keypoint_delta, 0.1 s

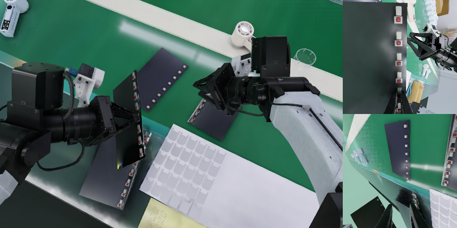R 71 562 292, -66 65 37, 47 75 -48, 26. L -79 494 189, 76 58 31, 59 -81 8, 8. Camera 699, 0 93 37, 100 0 0

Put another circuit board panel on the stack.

R504511519533548488551535474 L498511479463551489465532491
